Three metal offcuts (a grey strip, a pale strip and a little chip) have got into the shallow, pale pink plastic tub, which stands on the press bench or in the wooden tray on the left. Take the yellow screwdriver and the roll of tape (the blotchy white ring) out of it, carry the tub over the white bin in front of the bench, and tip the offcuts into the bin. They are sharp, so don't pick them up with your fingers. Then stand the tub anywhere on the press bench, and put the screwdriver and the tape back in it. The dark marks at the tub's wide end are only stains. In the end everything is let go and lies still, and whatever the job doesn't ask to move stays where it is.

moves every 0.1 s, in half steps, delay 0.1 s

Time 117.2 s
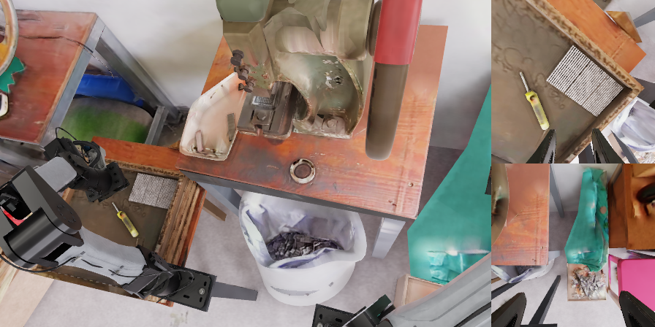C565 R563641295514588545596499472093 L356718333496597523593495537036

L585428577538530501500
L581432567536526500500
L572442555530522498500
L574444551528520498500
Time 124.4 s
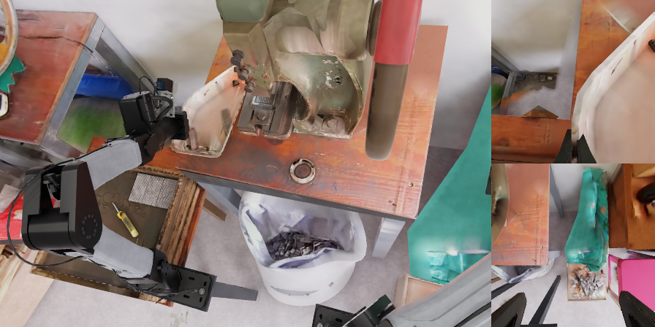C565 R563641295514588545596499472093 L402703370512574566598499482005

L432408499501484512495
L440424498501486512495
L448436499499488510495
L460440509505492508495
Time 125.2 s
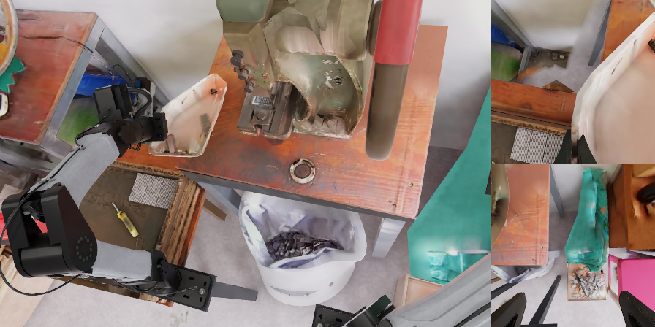C565 R563641295514588545596499472093 L391697362501584554600504493005

L476450508507496508495
L474452506505496508495
L474452506504496506495
L477450512508496505495
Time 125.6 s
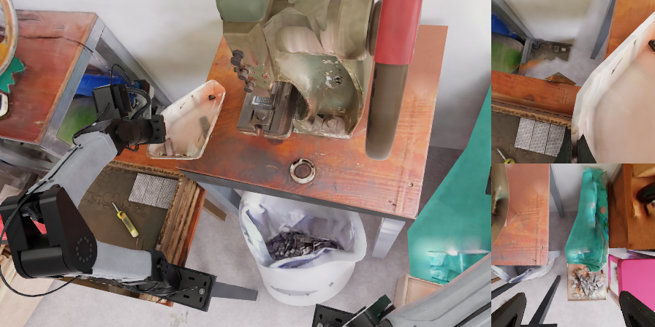C565 R563641295514588545596499472093 L390698360499587549600505494005

L479450517510498505495
L483452519512498503495
L483452519512500503495
L485454519512500503495
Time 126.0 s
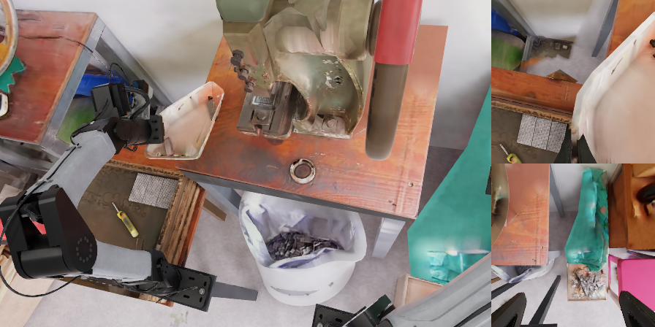C565 R563641295514588545596499472093 L390697360498587548600505494005

L485454519512500503495
L485454519512500503495
L485454519512500503495
L485454519512500503495
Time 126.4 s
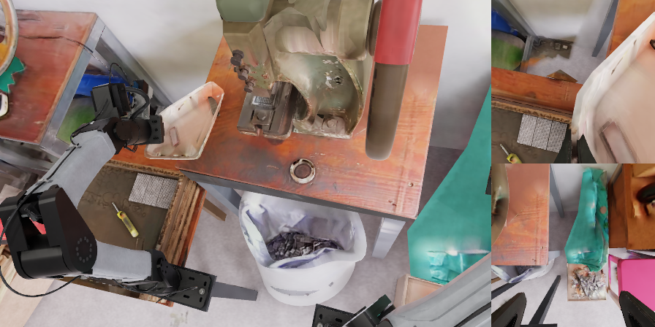C565 R563641295514588545596499472093 L389696360498587549600506494005

L489460515512500501495
L493476509506500502495
L496492502
hold
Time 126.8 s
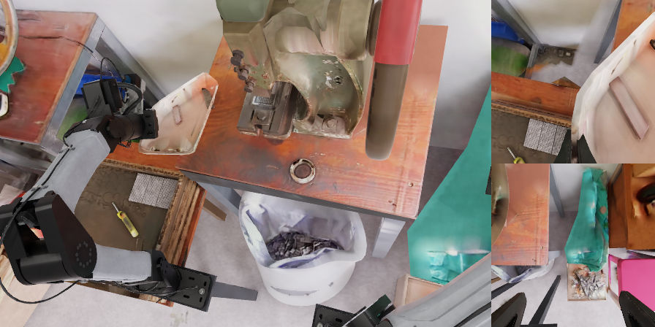C565 R563641295514588545596499472093 L388691362497585553600507495005

hold
hold
hold
hold
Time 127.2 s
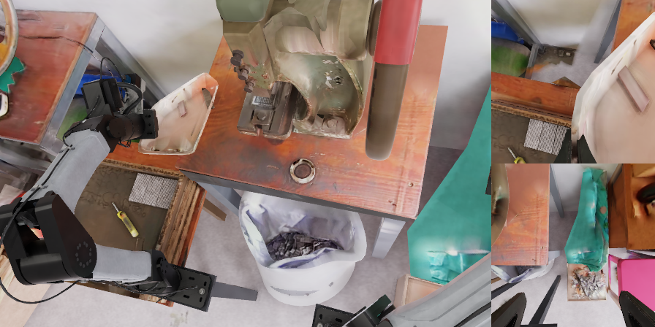C565 R563641295514588545596499472093 L388691362497585553600507495005

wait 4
L495496490494498500495
L491490479490496503495
L486482475488496505495
L486476475490496507495
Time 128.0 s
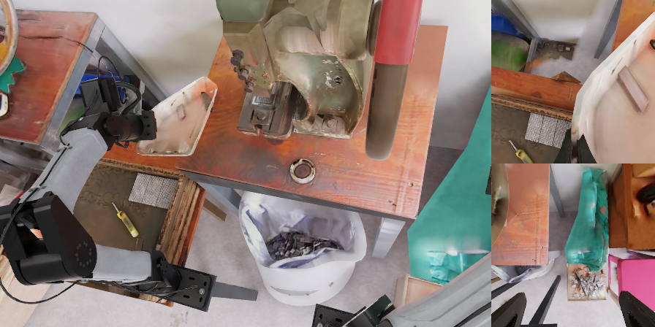C565 R563641295514588545596499472093 L387691358496588547600507495005

L490470477493498509495
L492470474493498509495
L496474472491500509495
L498474474491500509495
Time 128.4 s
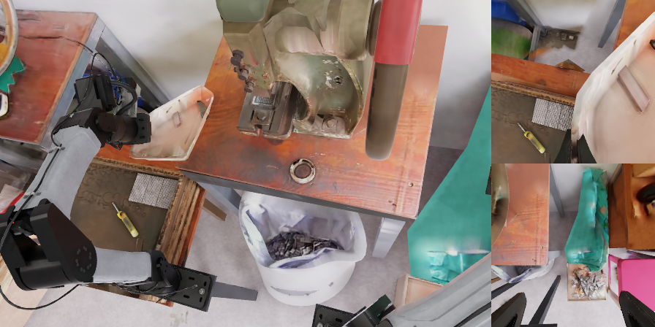C565 R563641295514588545596499472093 L385687353492592539599510496005

L502476474491502511495
L506474474491504511495
L512474467489506511495
L520472465487508511495
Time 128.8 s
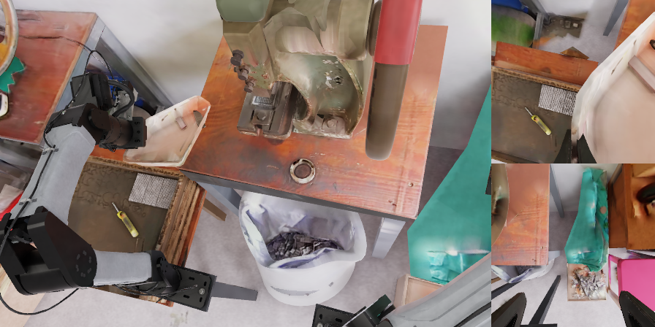C565 R563641295514588545596499472093 L385684347488594531599514495005

L529468452483512511495
L534464444479514511495
L535466448483512511495
L539470451485512509495
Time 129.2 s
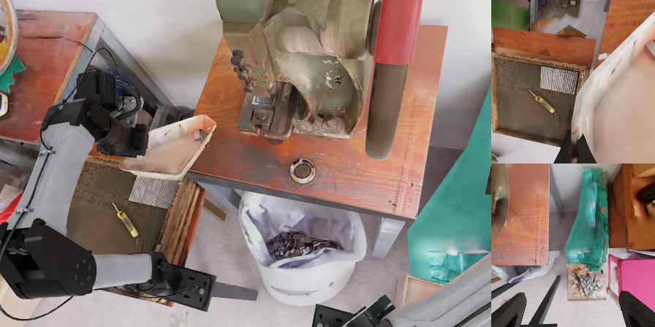C565 R563641295514588545596499472093 L389679337485597518597518486005

L546476445482512507495
L552478440480512505495
L538484461488506505495
L540490461490504501495
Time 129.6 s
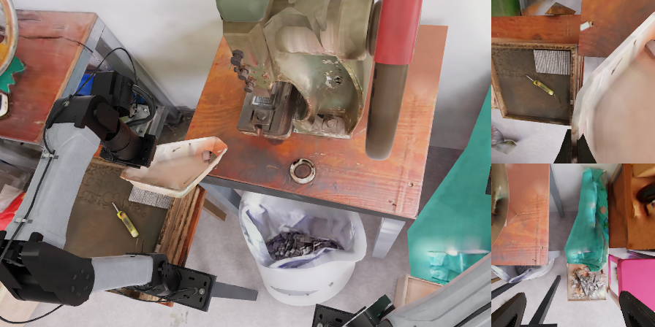C565 R563641295514588545596499472093 L396675327483598507595518475005

L547496451488504501495
L560496438484506499495
L547498457490502497495
L549506457488496495495
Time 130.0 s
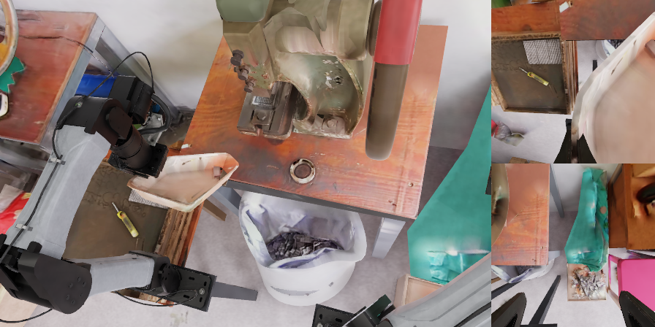C565 R563641295514588545596499472093 L403674319482598500593517469005

L557512446485494491495
L570516433481494489495
L553516446485494491495
L552528442481488491495
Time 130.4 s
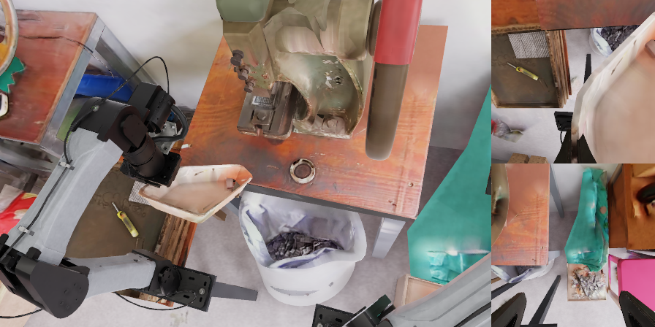C565 R563641295514588545596499472093 L412673313485599496594513467005

L554538432479486489495
L563546420473484488495
L548538435479484489495
L546540435479480489495
